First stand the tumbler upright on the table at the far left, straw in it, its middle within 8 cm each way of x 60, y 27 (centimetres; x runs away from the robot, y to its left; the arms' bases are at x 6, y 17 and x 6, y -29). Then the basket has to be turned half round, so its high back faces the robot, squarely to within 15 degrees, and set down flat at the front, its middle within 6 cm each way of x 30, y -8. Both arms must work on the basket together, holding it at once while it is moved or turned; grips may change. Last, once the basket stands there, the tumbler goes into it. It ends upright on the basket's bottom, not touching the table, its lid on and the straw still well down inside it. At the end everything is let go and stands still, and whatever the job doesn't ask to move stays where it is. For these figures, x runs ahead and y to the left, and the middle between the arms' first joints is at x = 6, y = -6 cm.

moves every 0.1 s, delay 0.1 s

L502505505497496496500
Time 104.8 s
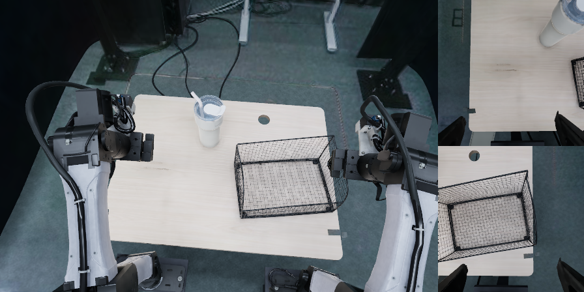C561 R581653320502588547600502493092 L446652332505588548600498492092

L503510509494493492500
L505515515490488487500
L507515518489486484500
L509511520491484482500
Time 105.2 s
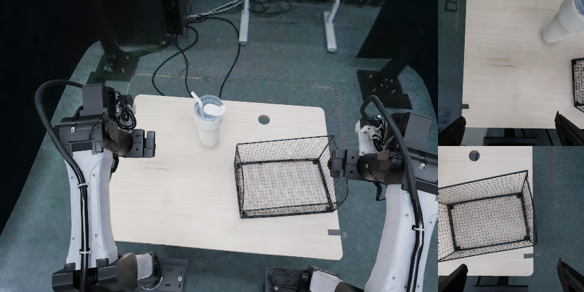C561 R581653320502588547600502493092 L447659336509593536599490502092

L511509520492483481500
L511508520492483481500
L510508521491482481500
L510509522491482481500
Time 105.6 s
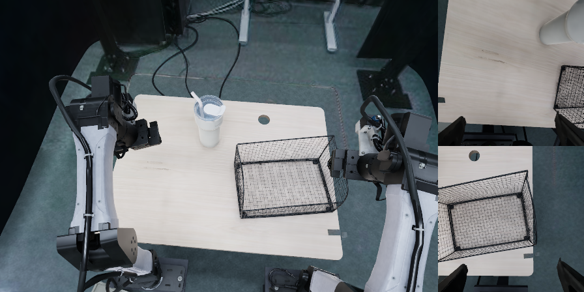C561 R581653320502588547600502493092 L449665341518595525595476520092

L511509522491482480500
L511508522490482480500
L511508522490482480500
L511509523490481480500
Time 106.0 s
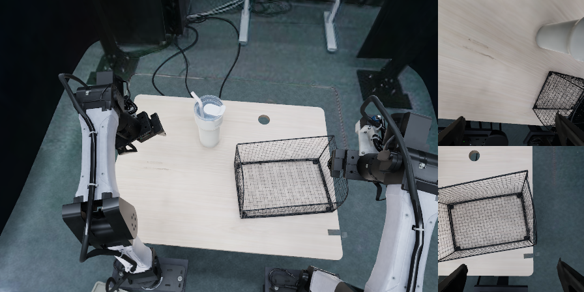C561 R581653320502588547600502493092 L452671348531594515585466541092

L512508522490481481500
L512508523489481481500
L511508523489482480500
L510508524489482480500
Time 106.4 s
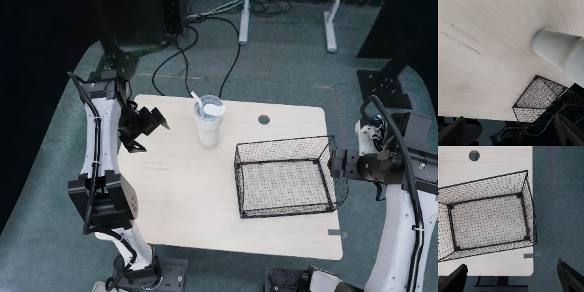C561 R581653320502588547600502493092 L455677354543590509569461560092

L510508524489482480500
L511507524489482480500
L512507524489481480500
L511507525488481480500
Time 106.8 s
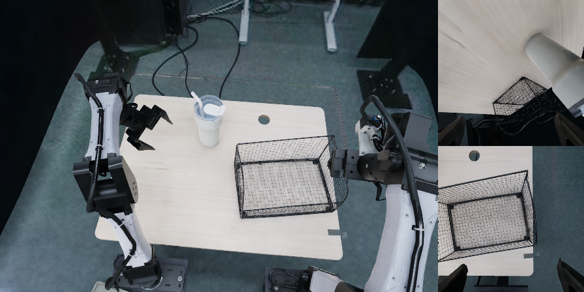C561 R581653320502588547600502493092 L458684360556582504551461577092

L511506525488481480500
L511506527488482480500
L512505527488482480500
L513504528488482479500
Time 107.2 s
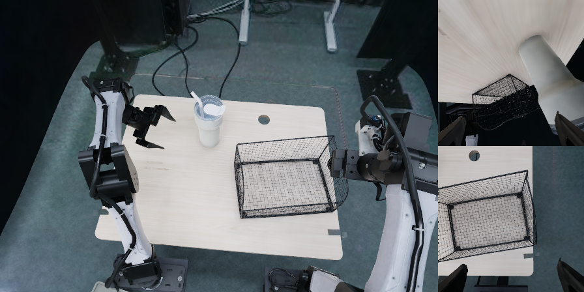C561 R581653320502588547600502493092 L461689366569573502531469590092

L514504528488482479500
L516502528487482479500
L518501527487483479500
L514496521491488484500
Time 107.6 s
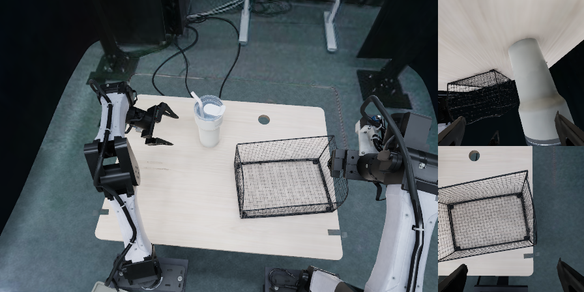C561 R581653320502588547600502493092 L464694373579561505510480597092

L514495518491489485500
L516494518492491486500
L517496517492492486500
L516496514493494488500
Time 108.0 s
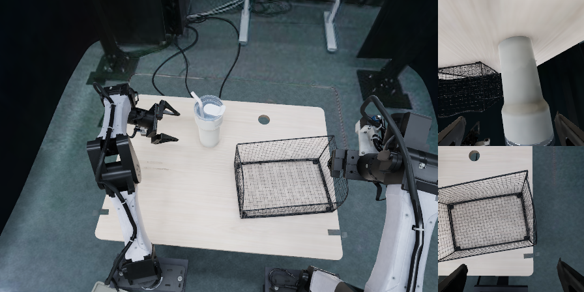C561 R581653320502588547600502493092 L467695377584553507498490599092

L515495512495495489500
L514494512496496490500
L514495510495496490500
L515497510495496490500
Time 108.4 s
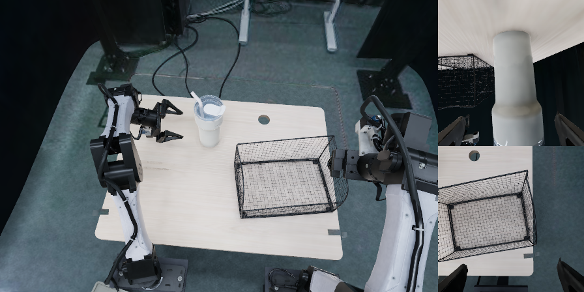C561 R581653320502588547600502493092 L469696380587548509493496600092

L514497510495496490500
L514497506494497490500
L511499503494498492500
L509501502496499494500
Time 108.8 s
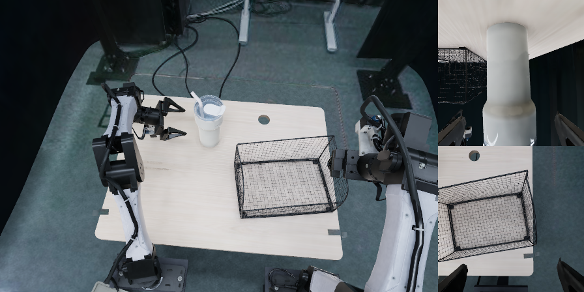C561 R581653320502588547600502493092 L471695382589544511489499599092

L508501502498500495500
L507501501498501495500
L507501501499501495500
L507500502500501496500
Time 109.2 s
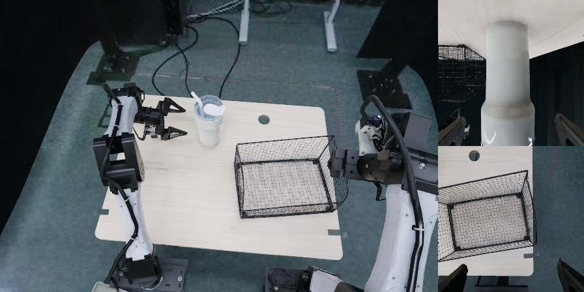C561 R581653320502588547600502493092 L472696382590543510488502599092

L506496502501501497500
L504495501
L501496502
L500498502
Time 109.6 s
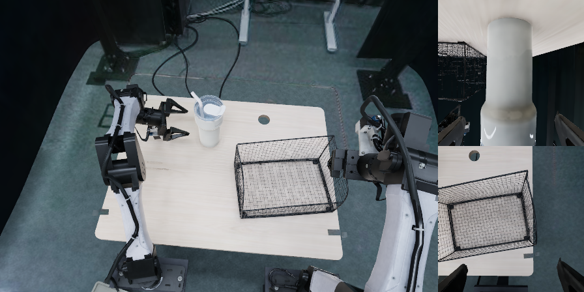C561 R581653320502588547600502493092 L473695382591540509489502599092

hold
hold
hold
L509503500
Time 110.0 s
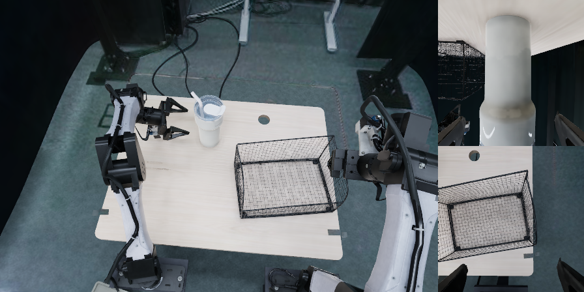C561 R581653320502588547600502493092 L473695383591540510489501599092

L519506501
L530510498498501500500
L533506495495501500500
L528498495496501500500
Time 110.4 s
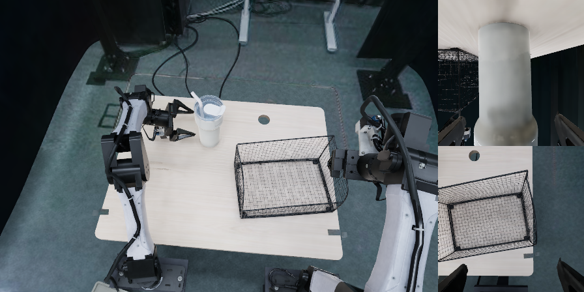C561 R581653320502588547600502493092 L482702384591540508492500600092

L517491496
L512490497
L510491497
L511490497
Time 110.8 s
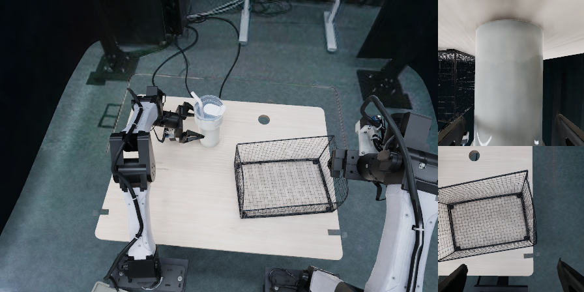C561 R581653320502588547600502493092 L487704384591540506492502600092

L511489496
L509488497
L508488497
L507489497
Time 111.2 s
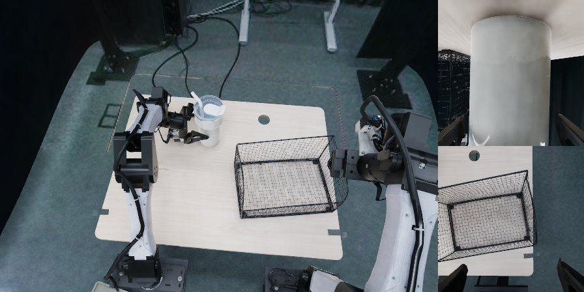C561 R581653320502588547600502493092 L491705384592540506492503600092

L507489497
L505488497
L502487497
L500487497
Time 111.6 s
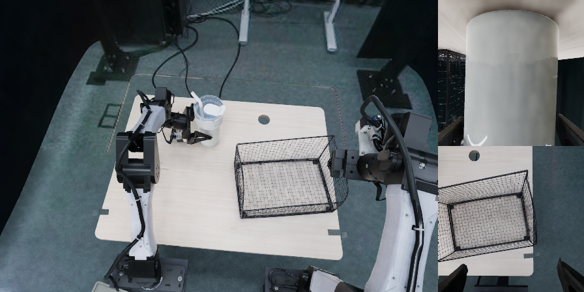C561 R581653320502588547600502493092 L493705384592539505492504600092

L498487497502499502500
L498487497503499502500
L498486497503499502500
L499488498503500501500
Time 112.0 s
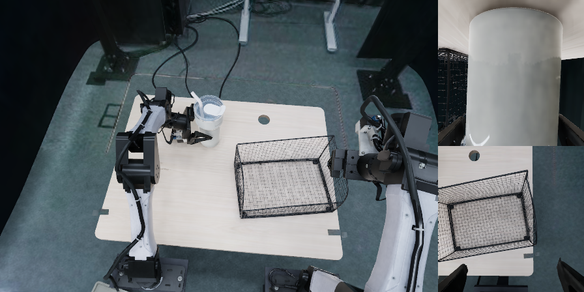C561 R581653320502588547600502493092 L493704383591540506492504600092

L499493500
hold
hold
hold
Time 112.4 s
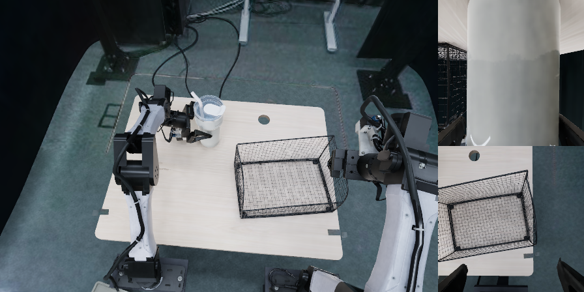C561 R581653320502588547600502493092 L493702383591540507492502600092

L500501500499500500460
L499501500499500500460
L499501500500500500460
L500501501500500500460
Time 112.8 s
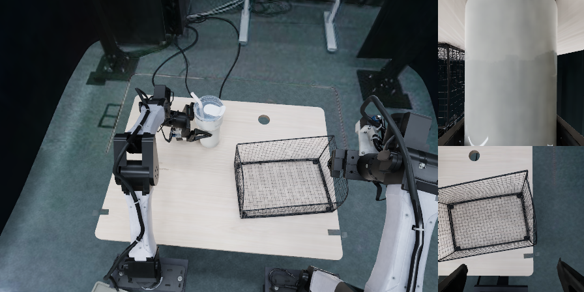C561 R581653320502588547600502493092 L493702383591540507492501600083

L500501501500500500460
L499490501
L499479501
L485470506501496500490
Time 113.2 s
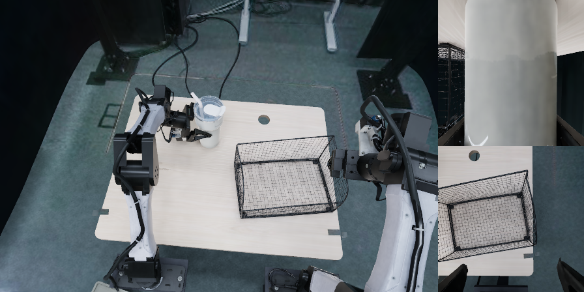C561 R581653320502588547600502493092 L493701382591542505492505600083

L471462512504493499490
L461462515506491497490
L452462518508489496490
L452463517508490496490
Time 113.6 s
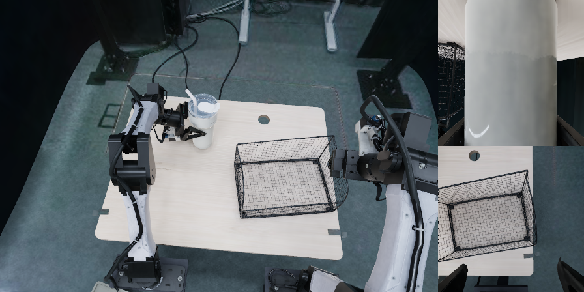C561 R581653320502588547600502493092 L482701385588546511483508598083

L468463512508493495490
L471465512510494495490
L468468512510494495490
L462467513510493495490
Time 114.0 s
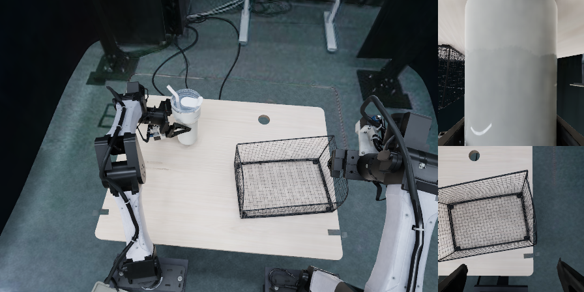C561 R581653320502588547600502493092 L471699387586547519474509596083

L467468512510494495490
L466472512509494495490
L466476511508494495490
L462477513508493495490
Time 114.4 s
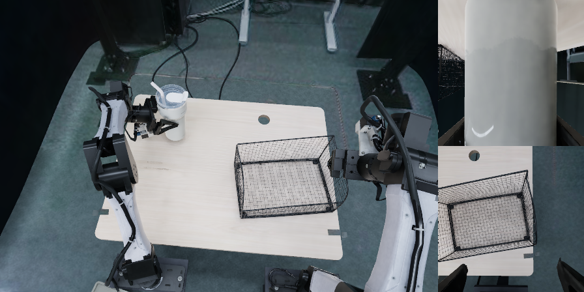C561 R581653320502588547600502493092 L459695390584547528465506594083

L468482511507494495490
L466489510505494494490
L466493510505494494490
L464494511505493494490
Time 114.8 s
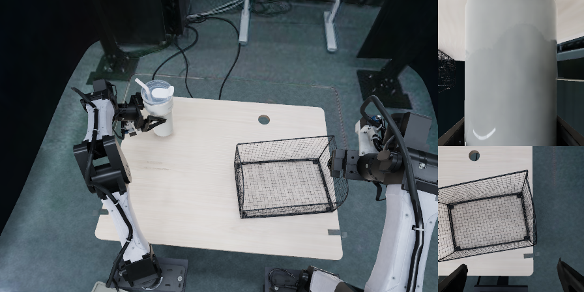C561 R581653320502588547600502493092 L447694393581547536458504591083

L468492510505494494490
L480496509506496495490
L492500508506499495490
L499504505505500494490
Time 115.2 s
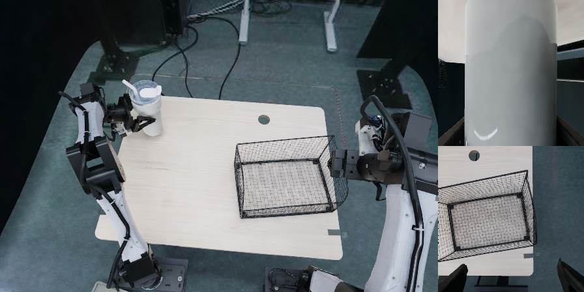C561 R581653320502588547600502493092 L438696395578547542452500588083

L502509501502500493490
L503509500501500492490
L503506501501501493490
L502503502502501493490
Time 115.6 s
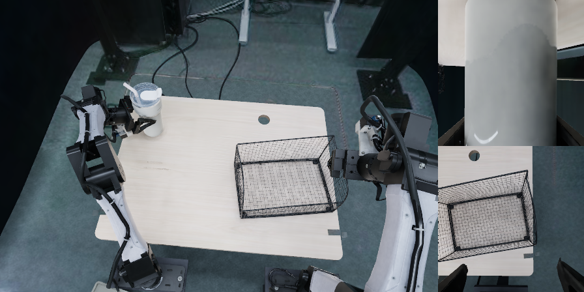C561 R581653320502588547600502493092 L438700395578547542452501588083

L502504502503501493490
L502504502503501493490
L502503501502501493490
L502503500502501494490
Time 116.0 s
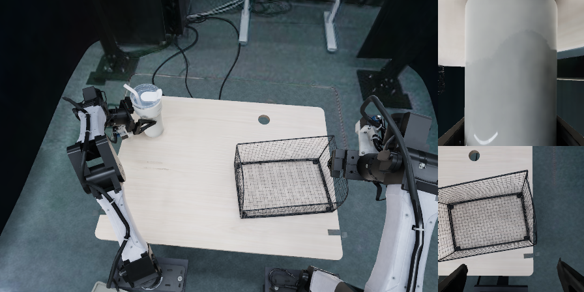C561 R581653320502588547600502493092 L438701395578546543452500588083

L502503500502501494490
L502503500501500494490
L502503500501500494490
L501503500500500495490
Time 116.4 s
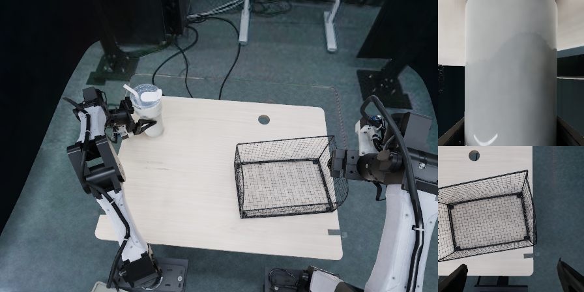C561 R581653320502588547600502493092 L439701396579544543452500588083

L501502499500500496490
L500502500500500496490
L500502500500500497490
hold
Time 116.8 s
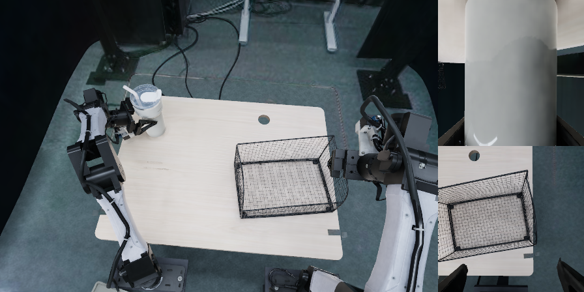C561 R581653320502588547600502493092 L439702395580541543452501588083

hold
hold
hold
hold
L500501500499500500514
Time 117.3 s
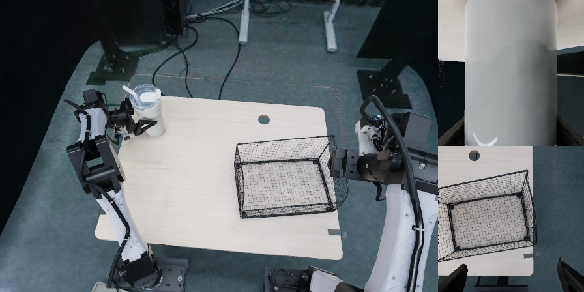C561 R581653320502588547600502493092 L439702395581540543452502588083

L500501500499500500509
L500501500500500500508
L499503500
L498504500
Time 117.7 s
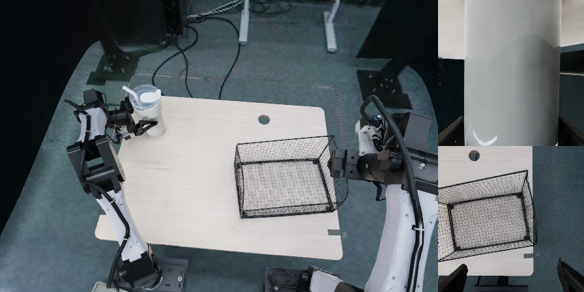C561 R581653320502588547600502493092 L439701395582539543453502588091

L498504500
R501501500 L489501496499497502500
R502503501 L480498492499495502500
R502504501 L471491484499493503500
R503505501 L466480479501493504500
R504503502501499500500 L470471478502494505500
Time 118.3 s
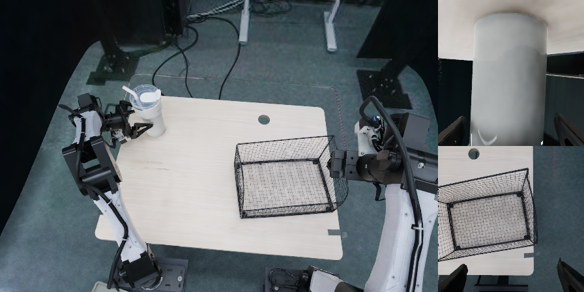C561 R581654320502589546600502493092 L431704392579540546447508584091

R504504501 L477469472508501512500
R504504502 L484476465512507518500
R502503501 L490484472513509518500
R502503502502497500500 L495491470514512521500
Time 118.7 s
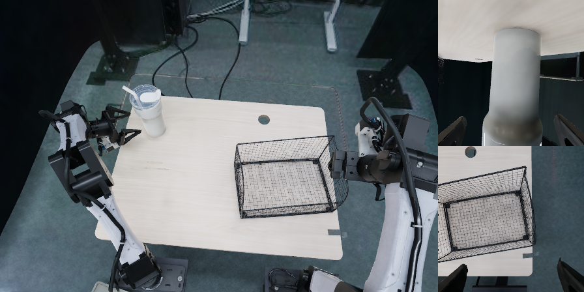C561 R583656320502589545600501492092 L424700383577544547447502585091

R503504502502497500500 L500493464514516522500
R504506502502496500500 L507491459514519524500
R504507502503496500500 L509489461516521526500
R503508502503496501500 L517487464516523525500
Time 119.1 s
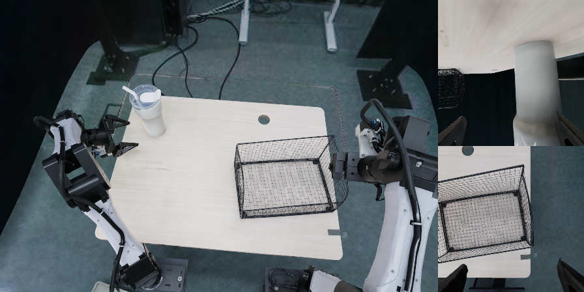C561 R585659321503589545600500493092 L426701371576552539461489591091

R503508502503496501500 L523486467514524524500
R504508502503495501500 L530486471513524523500
R504508502503495501500 L537485475512525522500
R504509502503495500500 L543483479511526521500
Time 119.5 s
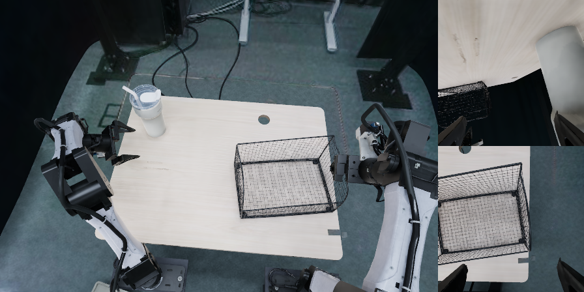C561 R587663321502589545600501495092 L434699362573562529484475595091

R504510503503495500500 L542482482510525520500
R502506501502496501500 L529486486508518516500
R502505501502496501500 L529486486507517515500
R503507503503495501500 L532486485507517516500
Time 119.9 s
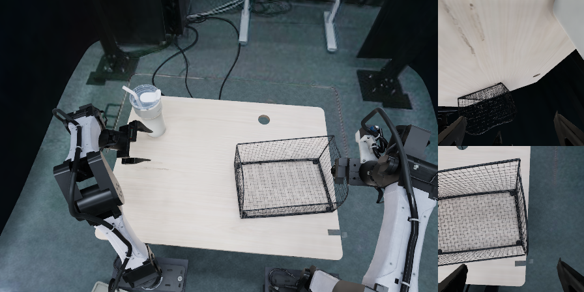C561 R589667322501589545600500498092 L445696358569570520506467594091

R502507503503496501500 L529487487506516514500
R502508502503496501500 L532484487507516514500
R503508503503496501500 L532486487508517515500
R502506502502496501500 L529487488507515513500
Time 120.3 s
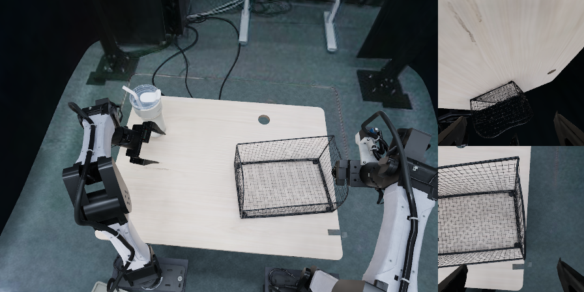C561 R591670322500589546600500499092 L457693354563577511525466591091

R502506502502496501500 L530486489508516514500
R503508503503495501500 L531486489508517515500
R503509503502496501500 L528487490508515513500
R503510503502496501500 L529485490509516514500
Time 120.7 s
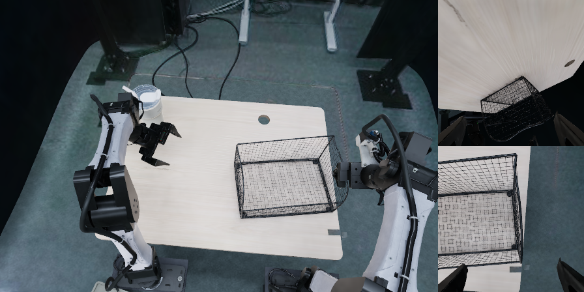C561 R592673322500588547600500502092 L469691351557582505543466584091

R503510504502496501500 L530484490510516515500
R502510502502496501500 L526484492509514513500
R502511503502496502500 L527482493510515513500
R503512503502496502500 L528480494511515514500
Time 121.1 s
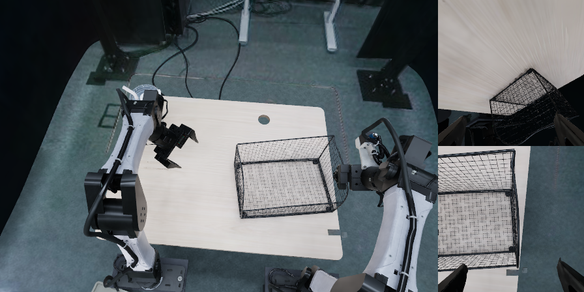C561 R594676323499588548600499503092 L478691347549587500558468574091

R503510503501496502500 L525479495511513512500
R502511503501495502500 L527478494511514513500
R503513504502495501500 L528478493512515514500
R502511503502496501500 L524480494511513512500
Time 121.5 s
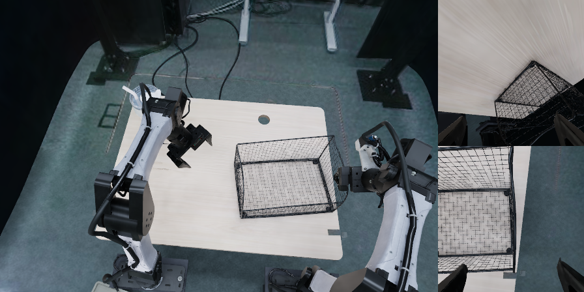C561 R596679323498588548600499506092 L490688345539592498574470561091

R500513502501496502500 L525482494511513512500
R500514503501497502500 L526483493511514514500
R500512502501497502500 L522485496510512512500
R499513501501497502500 L524489496509513513500
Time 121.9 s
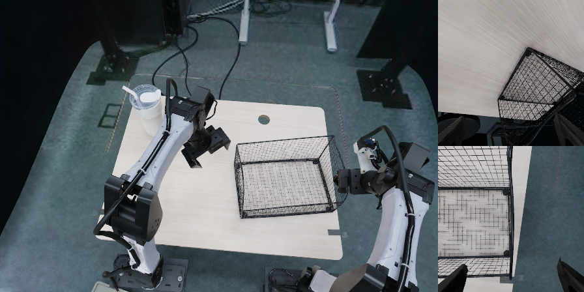C561 R596683323498588548600499507092 L501684340531595500585472545091

R499514502501498502500 L525494495509514515500
R498516501501498502500 L530495494511518516500
R498517501 L530494493512519517500
R498516501 L523497497512519518500
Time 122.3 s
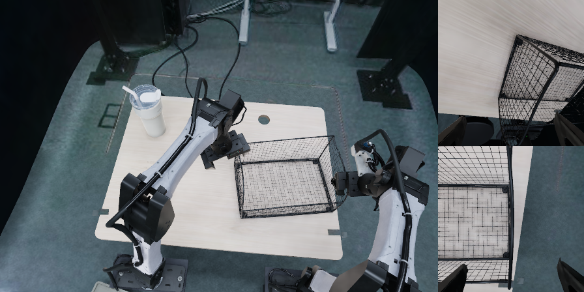C561 R597688324498588548600498508092 L512684336519598501594481529091

R498515501 L520501499512520518500
R498511501 L510509502508515515500
R498508501 L501511504505510512500
R498505502 L496510505503506509500
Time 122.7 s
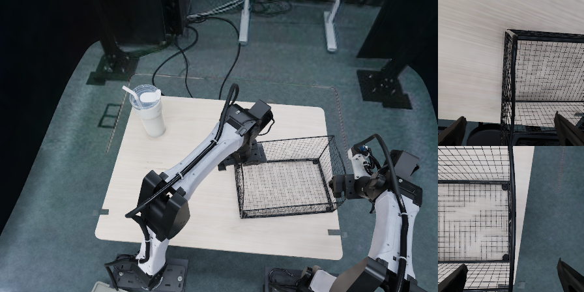C561 R597692323497588548600499508092 L518689334507600503599493514091

R499504502 L496507504503505507500
R498504502 L497505502502505506500
R498504501 L497505501502505505500
R498504502 L498506500501505505500
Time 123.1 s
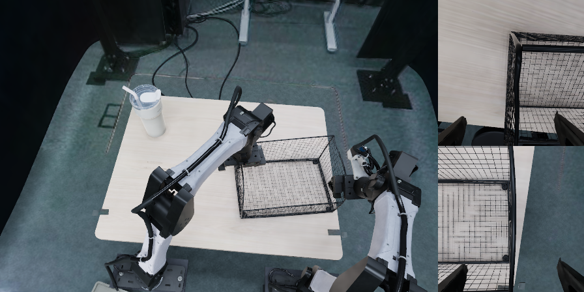C561 R597693323497588548600498508092 L517692335503600502599497513091

R498504502 L498507500501504505500
R499504502 L498508500501504506500
R498504501 L498506500501504505500
R498503502 L498503499502504504500
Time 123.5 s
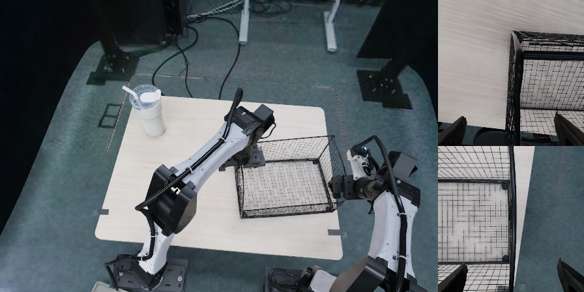C561 R597693323497588548600498508092 L517694335501600500599499513091

R498502502 L498500499503504504500
R499502502 L498499499503504504500
R499502502 L498499499503504503500
R499502501 L498499499503504503500
